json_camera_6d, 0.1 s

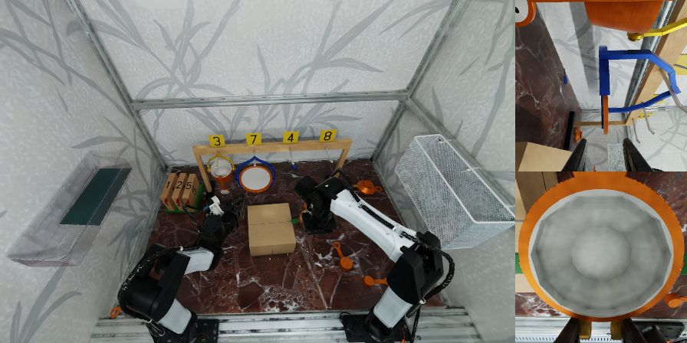R 204 218 751, 5 68 73, 100 -8 0, 31. L -60 109 823, 45 -68 58, -1 -66 -75, 33. Camera 869, -3 -65 -76
{"right": {"position": [0.204, 0.218, 0.751], "rotation": [-0.056, -0.728, 0.683, 0.997, -0.077, -0.001], "gripper": 0.031}, "left": {"position": [-0.060, 0.109, 0.823], "rotation": [-0.893, -0.331, 0.305, -0.015, -0.656, -0.754], "gripper": 0.033}}

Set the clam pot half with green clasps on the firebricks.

{"right": {"position": [0.185, 0.213, 0.738], "rotation": [-0.305, -0.714, 0.630, 0.952, -0.249, 0.178], "gripper": 0.000}, "left": {"position": [-0.060, 0.109, 0.823], "rotation": [-0.893, -0.331, 0.305, -0.014, -0.657, -0.754], "gripper": 0.034}}
